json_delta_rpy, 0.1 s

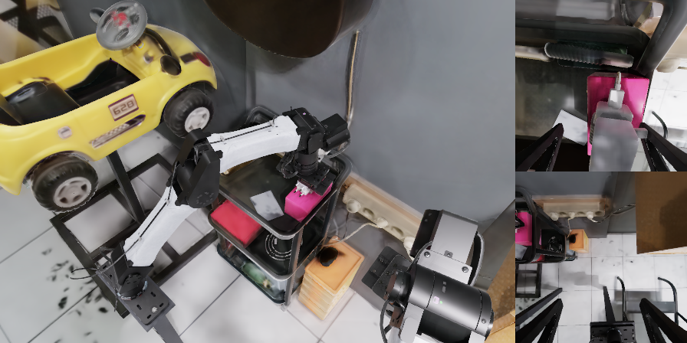R 278 -221 300, 47 -2 -88, -3 -100 1, 95. L 475 121 93, 20 5 -98, 9 -100 -4, 94. Camera -34 -174 862, 46 42 -78, 67 -74 0

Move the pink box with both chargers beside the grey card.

{"left": {"rotation": {"roll": -0.1, "pitch": 0.1, "yaw": 0.1}, "grip": 1.00}}
